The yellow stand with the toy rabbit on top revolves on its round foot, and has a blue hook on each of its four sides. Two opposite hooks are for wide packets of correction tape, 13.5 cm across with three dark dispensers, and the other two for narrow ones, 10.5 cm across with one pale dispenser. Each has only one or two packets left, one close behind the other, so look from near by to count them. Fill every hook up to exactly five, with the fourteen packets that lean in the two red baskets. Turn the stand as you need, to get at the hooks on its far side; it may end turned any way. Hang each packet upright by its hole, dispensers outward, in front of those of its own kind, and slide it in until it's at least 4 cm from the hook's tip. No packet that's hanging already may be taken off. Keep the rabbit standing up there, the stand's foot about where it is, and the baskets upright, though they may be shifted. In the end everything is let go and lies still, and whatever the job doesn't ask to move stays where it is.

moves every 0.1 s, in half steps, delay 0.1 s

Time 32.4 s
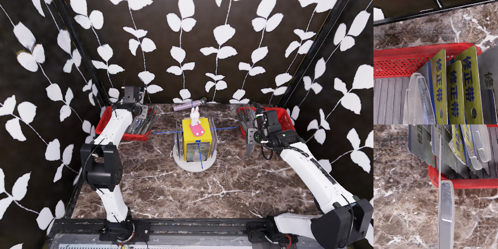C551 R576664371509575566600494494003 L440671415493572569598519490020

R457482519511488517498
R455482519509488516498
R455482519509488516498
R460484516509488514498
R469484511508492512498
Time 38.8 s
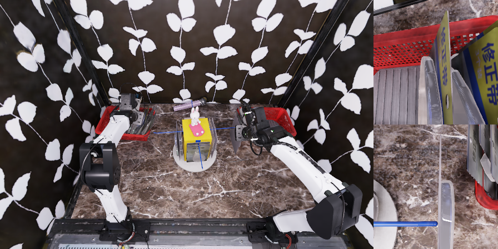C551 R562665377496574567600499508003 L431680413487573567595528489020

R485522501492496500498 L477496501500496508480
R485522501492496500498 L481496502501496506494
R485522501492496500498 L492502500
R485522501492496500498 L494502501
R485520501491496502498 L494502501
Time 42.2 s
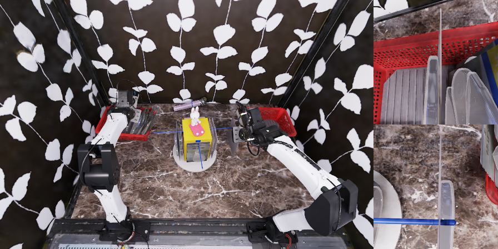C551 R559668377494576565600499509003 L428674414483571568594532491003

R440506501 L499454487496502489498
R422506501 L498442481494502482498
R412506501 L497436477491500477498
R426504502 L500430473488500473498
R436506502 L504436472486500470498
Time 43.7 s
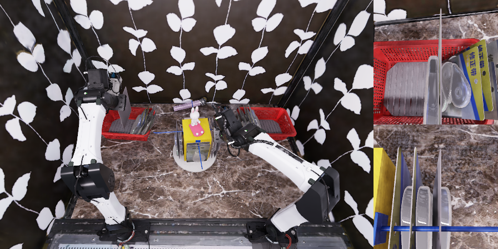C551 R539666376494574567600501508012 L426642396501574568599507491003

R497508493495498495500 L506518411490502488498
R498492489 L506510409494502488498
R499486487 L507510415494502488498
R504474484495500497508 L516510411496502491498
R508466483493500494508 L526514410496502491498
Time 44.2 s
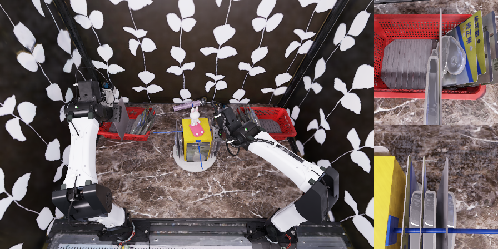C551 R537662376493573568600501509015 L425642381502574567600504493003

R510474484493500494505 L528522422494502492498
R534490502492500490500 L536522430494498492498
R560516518489502485500 L547526437492496492498
R567520523489500485500 L548534441492492492498
R572518535491500486500 L544536448492488492498
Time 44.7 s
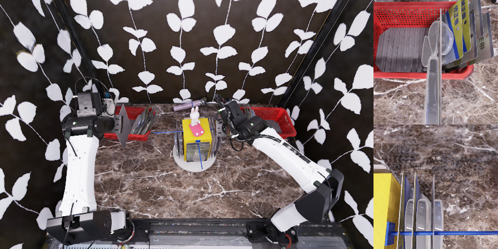C551 R544655378497572569600500504019 L433643368504573568600503492003

R565516537493494486500 L541538456491484494498
R565516541493494486500 L541540462493482494498
R546518533494492490500 L527534473493482494498
R541516538494490490500 L522538482495480495498
R545516545496490491500 L523540491497478495498
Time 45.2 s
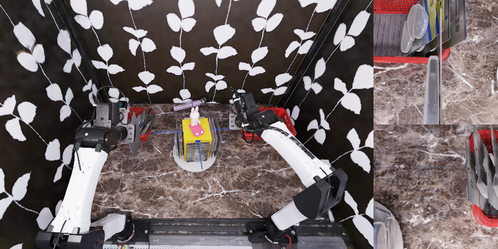C551 R558655385504573568600494501019 L442647363502575567600501495003

R553516555496492491500 L532550493497480497498
R543516545495494493500 L524540493499484496498
R539520546495492493500 L515536497501480496498
R540524550495492493500 L514536501503480497498
R548530560498492491500 L520542500500482498498
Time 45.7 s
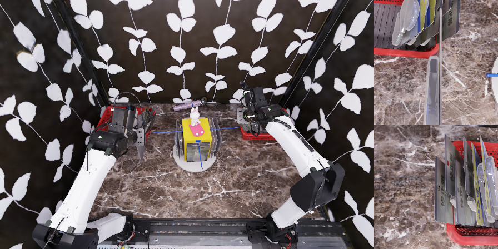C551 R569656394508573568599489500019 L449653363499575566600501501003

R540528548497492493500 L517538498500486498498
R537534547497492493500 L511536505500484498498
R535536553497492493500 L510538508500484498498
R541542563499492494500 L514542511498486500498
R533540553497492495500 L510540508496488499498
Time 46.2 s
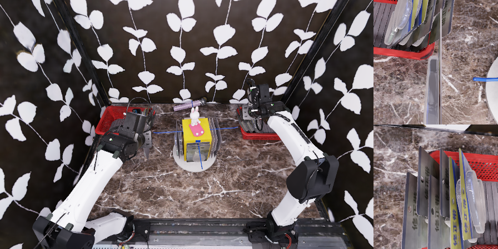C551 R579661404512573568599485498019 L455657364497573568600499505003

R529538545497492495500 L508538510496488501498
R519530541498492498500 L506536510496490501498
R518528539500492498500 L506536510496490501498
R515532534498492498500 L505536507496492501498
R516532530498494498500 L501534504496492501498
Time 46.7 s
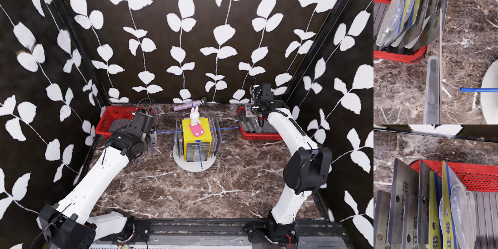C551 R585666411514572568598482498019 L459660367496573568600499507003

R509526523498494500500 L496530501495492503498
R506522520498494500500 L496530501493492503498
R506520520498494500500 L498530502493494503498
R508524520498494500500 L499530504493494503498
R508528520496494499500 L499528504495494503498
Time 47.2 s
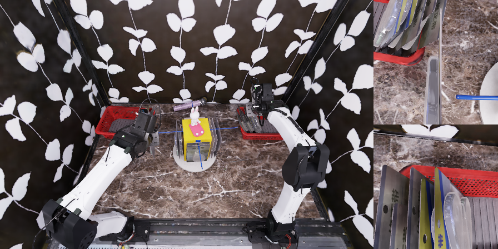C551 R587667414515571568598481497019 L460662369495573568600499509003

R508530518496494499500 L499526504495494503498
R507526516496494499500 L498524502496494501498
R504522511496494499500 L494522499496494501498
R500520508496494501500 L493520496495494503498
R498518508496494501500 L493522494495496503498
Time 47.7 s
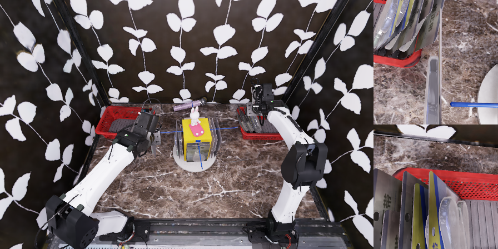C551 R588669416516571568598480497019 L460663370495573568600498509003

R498520508496494501500 L493522494493496503498
R499522506496494501500 L493522494493496503498
R499520504496494501500 L493522494493496503498
R500512502 L494520492495496503498
R500508500 L495512495
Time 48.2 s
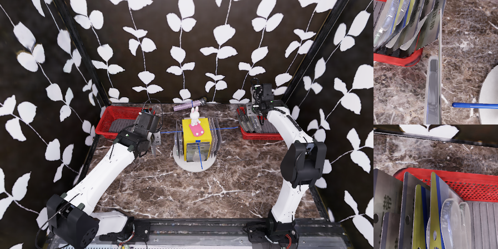C551 R588670417514572568598481500019 L460665370493574567599499511003

R498504500 L497506495
R498504498
R500506498
R500506498
R500506498
R500506498
R501506496
R501506496
R500504498
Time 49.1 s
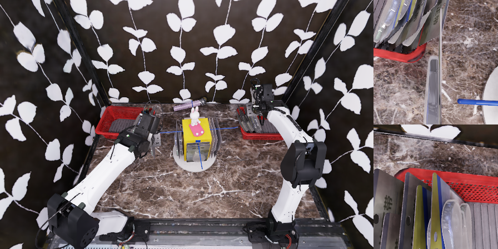C551 R588671417514572568598481501019 L460665369492574566599500512003

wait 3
R503498497500502500500 L504500499500502500498
R508498494500506500500 L511502498498504500498
R506506493 L515504497498506502498
R506512493 L517506498498506502498
R505518495 L516508500498506502498
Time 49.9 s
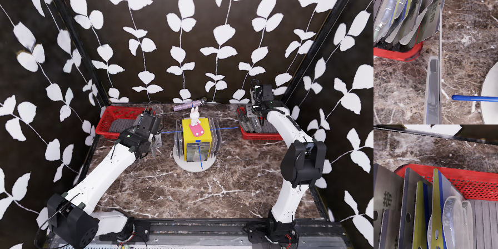C551 R588673416514574566598481501019 L461666368494575566600500509003

R505514497 L516510502496506501498
R506504499506504501500 L512510503
R506500499506504499500 L512512503
R506496501506504499500 L514510501498506502498
R504496501506504499500 L518510500498506500498
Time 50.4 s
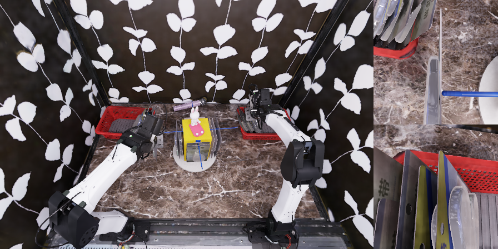C551 R588679415514575565598481501019 L463667368493575566600502508003

R504494501506504499500 L518510500496506499498
R504496499506504501500 L518508502497506497498
R504500499506504501500 L518508502497506497498
R503498497 L518508502497506497498
R501494496 L518508502497506497498
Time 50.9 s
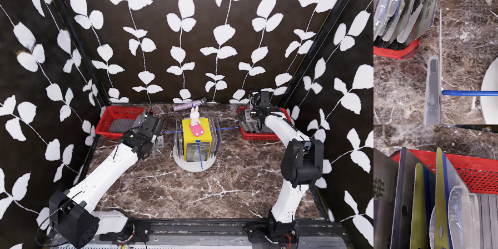C551 R590681416515573566598480500019 L463667368492575566600503508003

R499488496 L518506502497506495498
R499486496 L518506502497506495498
R499486496 L514500501499506496498
R499486496 L508498500
R499486496 L498494502
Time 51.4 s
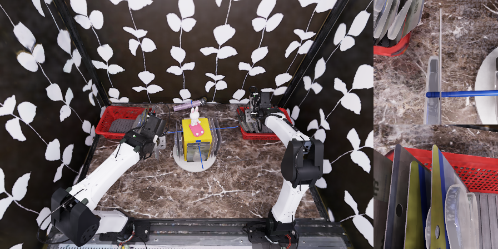C551 R590681416515573566598480499019 L465669368496577564600501505003

R499486496 L495494503
R499486496 L493494503
R498488498 L495494503
R500490498 L496494501
R498496500 L498494502
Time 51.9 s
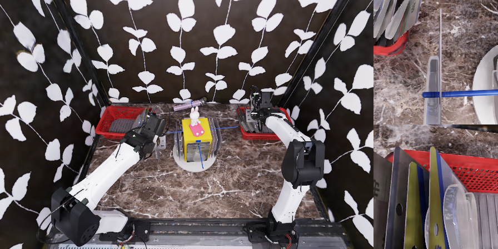C551 R590680416515572567598481498019 L466669368496577564600501505003

L498494502
L498494502
L498494502
L498494502
L498494502
L498494502
L498494502
L498496502
L498496502
L498496500
hold
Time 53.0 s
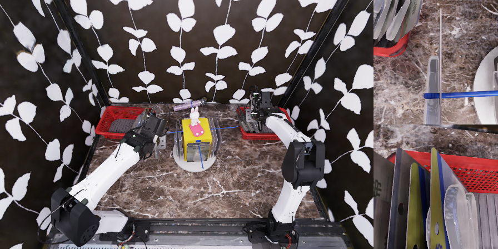C551 R590680415515573567598481498019 L465668368496576565600502505003

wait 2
R510500500499500496500 L510502502500496498498
R518500500499500494500 L521504505500492498498
R533500499498500489500 L537504508500492498498
R545498500497500485500 L557504513500494498498
R552498497496500483500 L573502514501496494498
R560498497496500481500 L575502513501494494498
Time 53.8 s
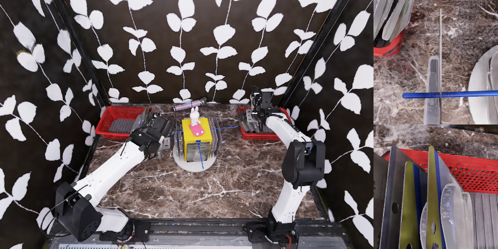C551 R592680415518572567597477499019 L472668369494576565600503505003

R554498498496500483500 L567502513501492496498
R544498498497500485500 L563504512500492498498
R527498500498500489481 L551504509500492498498
R518498500500500492481 L541506507500490498498
R516498500499500494494 L521506507500490500514
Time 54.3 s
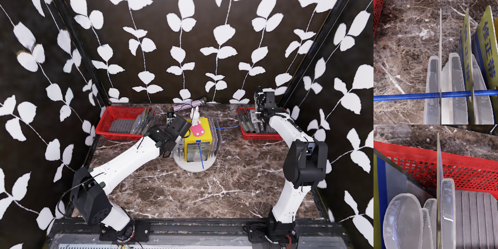C551 R598679415524572566595470498003 L485668370496576565600501505003

R510502500 L507506506500492500509
R510502500 L499506504500494502506
R510502500 L496514499495496503500
R511486498 L497508493493496503500
R511470498500500502498 L498498489493496503500
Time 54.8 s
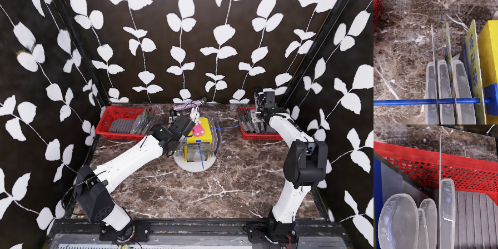C551 R599679415524572565595469499003 L487666371495574568600499507012

R511440496499500506498 L497488485493496505508
R509414496502500509498 L496484481490498506508
R506420499504500509498 L494496482490498508505
R497422495503498515498 L487506487488498510500
R492422490500498520498 L482512490487498511500
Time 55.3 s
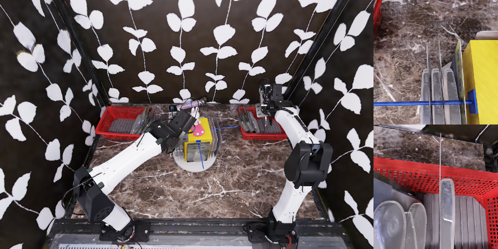C551 R601667415522572565596472499003 L488658371497572570600497507019

R492408492501498525498 L479508491487498511500
R491436496500500520498 L485512493488500510500
R488460481495500523498 L473520502487500511500
R484478464488498528498 L460528514487502513500
R485464456489498532498 L452526520486504515500
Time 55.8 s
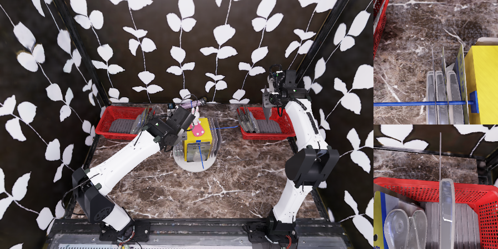C551 R601650411515573567598482498003 L485655372495572570600499508019

R486462442496500528498 L452526524487508513500
R482474426499500524498 L453524526489512512500
R477490409497498522498 L454522531490514510500
R480482432500498516498 L469524518490512508500
R486474435507500514498 L473528519488514508500
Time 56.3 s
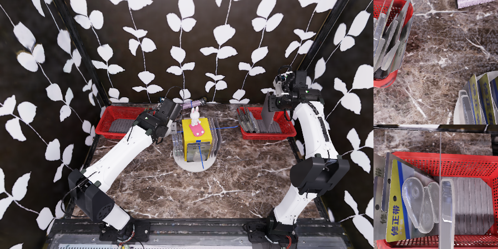C551 R600646397506577563600493498003 L473654379491572569600505508019

R486482433508500512498 L473532521488514508500
R485494419504500511498 L458532530488514508500
R488484444508500510498 L470532522488512506500
R481480447510498508498 L474536525488514506500
R474490441506496510498 L475540529488514506500
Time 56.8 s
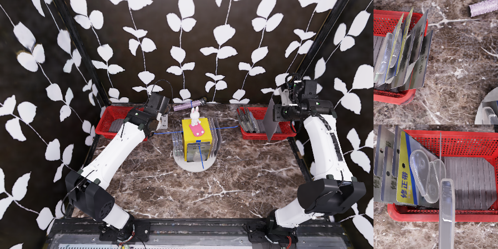C551 R599644383504577564600496498003 L466653385491571570600509504019

R468498431504496509498 L465542537488514508500
R446502447506494508498 L464550543488514508500
R426510463506490508498 L469558546486514507500
R408522481505488507498 L472562551486516507500
R439514499505494505498 L486556536487514503500
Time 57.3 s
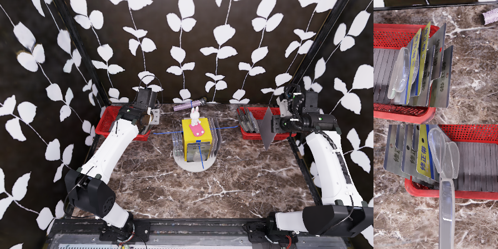C551 R589648371498577563600498505003 L455654393489570570599513502019

R450520505507500504498 L488558536487514503500
R451528507511502505498 L485560540489514502500
R439538505511500505498 L477566546489512504500
R433538507513500505498 L474574552489512504500
R439530517515504505498 L476576550489512502500
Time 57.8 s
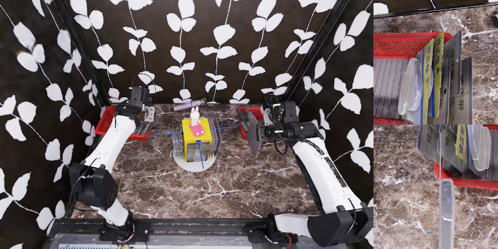C551 R577658368495579561600498509003 L449658400489570571598517498019

R450520520515506505498 L484572542489512502500
R460510532515508505498 L490568535488512499500
R467504538515508505498 L496566528488512499500
R470506542513508505498 L497564524488510497500
R473512539509506504498 L498560520488508497500
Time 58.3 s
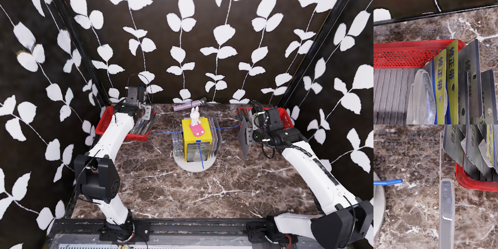C551 R569662371495576565600499509003 L445663407489570571598520495019

R478512532507504504498 L499556514488508497500
R479508528507504504498 L501556513488506497500
R482504527507504504498 L502556511488506497500
R479506528505502503498 L499556512488506497500
R481506529505502505498 L499558512489506495500
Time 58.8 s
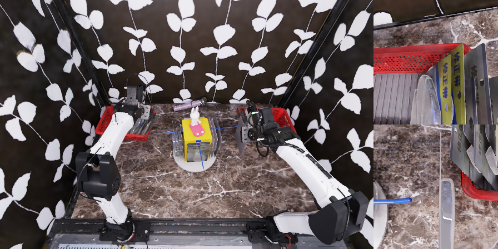C551 R567665374496576565600498508003 L443664409489569572597522494019

R481504529505502505498 L497560512487506495500
R482498525507502506498 L500558508487506495500
R483492521507502504498 L503556505486506497500
R483488519507502504498 L506552501487504495500
R486488517507502504498 L508552502487504495500
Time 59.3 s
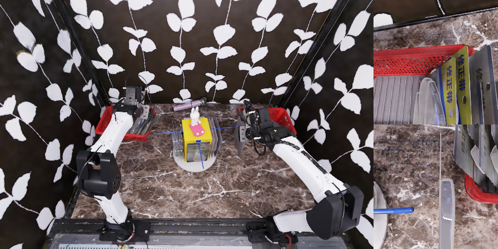C551 R566667376496576564600498507003 L442665410489569572597522494019

R488488518507502504498 L508552502487504495500
R488486516507502504498 L506552501487504495500
R488486516507502504498 L506546499489504495500
R491486514507502504498 L503532497493502496500
R493488513507500504498 L501516496
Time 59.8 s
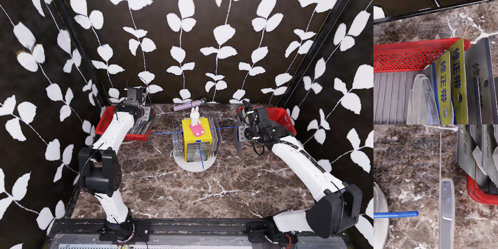C551 R565666377496576565600499507003 L443671411492572568598520491019

R496492507
R499496504
hold
hold
hold
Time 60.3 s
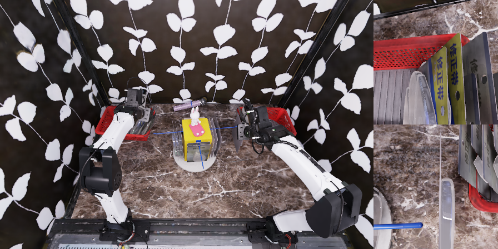C551 R565665378496574567600500507003 L443671411493573568598519490019

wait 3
R497504497 L498504500
R492506498498498500498 L498512498
R488508497496496499498 L498520498
R484510496496496499498 L498522498
R486510497 L500510500
R486510497 L500504502
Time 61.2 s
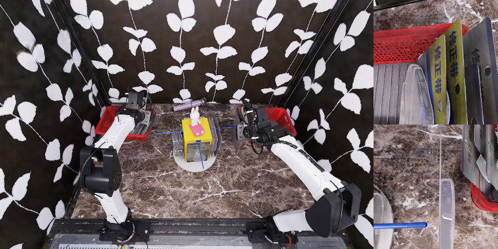C551 R563666378495574567600500508003 L443677409492574567598519490019

R488508497496496499498 L502500502
R488510497 L502504502
R490510498 L500502500
R488510497 L502500502
R486510497496496499498 L502502500
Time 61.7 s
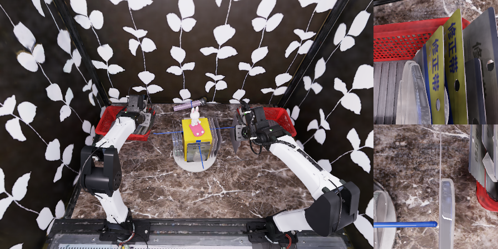C551 R562666378494575566600499509003 L443680409492574567598519490019

R488510497 L502500500
R490508498
R494506499 L502492500
R495504497 L502492500
R495504497 L502492498
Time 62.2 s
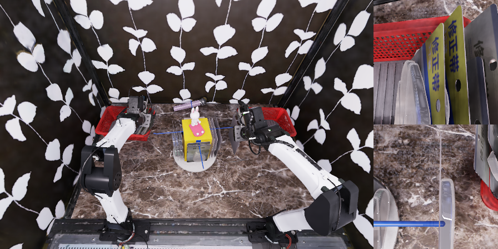C551 R561667378494575566599499510003 L442681410492573568598519491019

R497504497 L502492498
R497504497 L502492498
R498504498 L502492498
L502492498
L502492498
L502492498
L502492498
L502494498
hold
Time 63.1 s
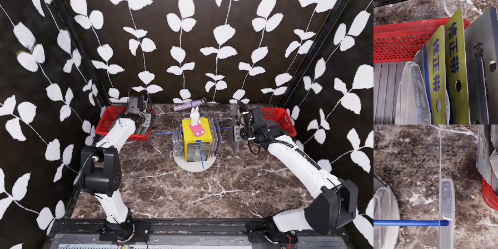C551 R560668378494576565599499511003 L442680410492572568598519491019

hold
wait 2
R486502499 L490502500497498503500
R472504498 L482502500499498506500
R452504495 L469500499497500512500
R444504496 L457500501496500516500
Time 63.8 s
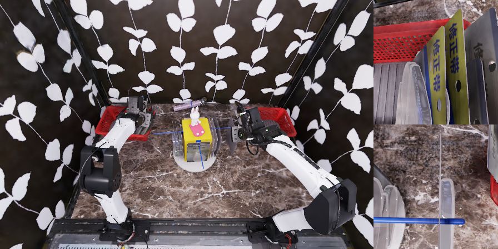C551 R555668377491576564599500513003 L442680410492572568598520491019

R441500497502506498498 L445500500496498520500
R446500496504508499498 L443498499495498521500
R460500497502510498498 L451498499496498520500
R472502498503510497498 L459498499498498516500
R491500502503510497514 L469496501499498512481
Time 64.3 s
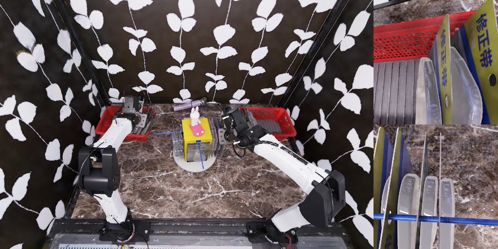C551 R542669375490576564599501514003 L435680409486573567596527490019

R503500503503508497509 L477498501498498510481
R512498503503508497506 L481498502498498508494
R512500503501506496500 L492504500
R511490498501504496500 L492504500
R510482494 L494504501
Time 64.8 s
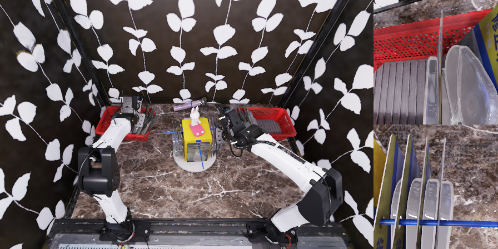C551 R541667376491575566599501512012 L433679409483572568595530491003

R512476490499504496508 L492488500
R515474487497504493508 L492472500498500500498
R519472488497504493505 L493444503499500496498
R521472488495504493500 L495422505500500492498
R521482488496504491500 L497426505500500492498
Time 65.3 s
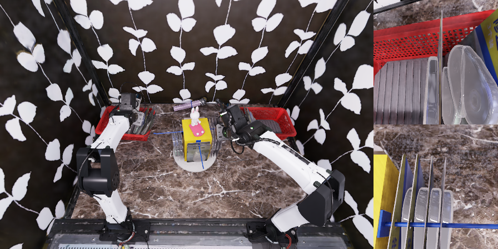C551 R540660375490574567599502512019 L432672409484573566595529490003

R530492496496504491500 L499428506499500485498
R540504503494506488500 L502438502494500480498
R547508511494506488500 L503434505493500476498
R541506511496504489500 L505456505494498480498
R544508516497502487500 L507462485493498478498
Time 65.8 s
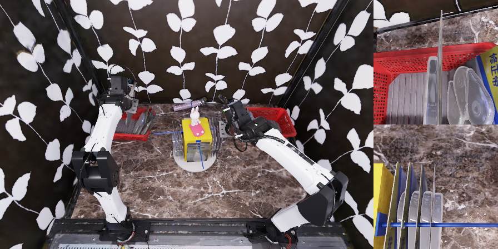C551 R544656376493574567600502509019 L431653411490572569597522491003

R547512521497502487500 L507466467490500473498
R554512526497502487500 L507452461491500469498
R541512519496500489500 L504462474495498476498
R538510521496500489500 L507484459496498481498
R541508526498498489500 L510506439494500482498
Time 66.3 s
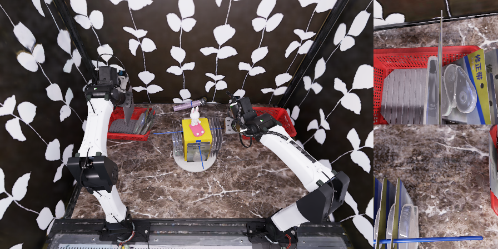C551 R551656380498574568600498506019 L431644405499575567599510491003

R550510532496500489500 L507504415496500483498
R543512526496500489500 L503480433503500486498
R539510527498498489500 L504470435508500490498
R539512529498498489500 L507478434508500492498
R545510535500500490500 L503496421504500491498
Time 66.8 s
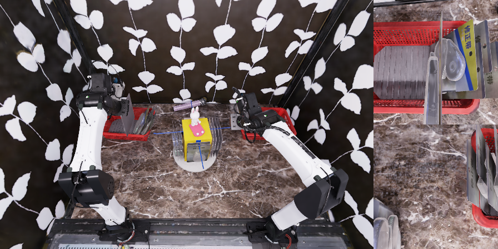C551 R559657385502574567600493505019 L431645389503577563600503491003

R540508532500500492500 L503494443504500493498
R538508533500500492500 L505490442505500495498
R537508535500498492500 L512494439505500495498
R544510543500500492500 L516504422
R538512533500500492500 L511498441
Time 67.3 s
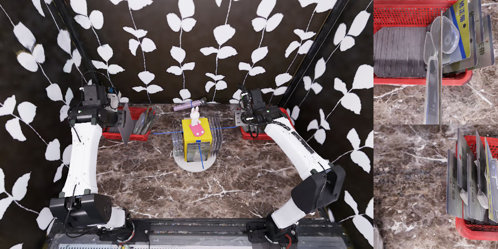C551 R566657392506574567600490502019 L431645374504577563600501492003

R536518533500498492500 L526500448505494497498
R535522535500498492500 L543510456503490497498
R540526542500498492500 L555522449501486496498
R533524534499500494500 L539510464503486497498
R533522534501498494500 L533520483504478499498
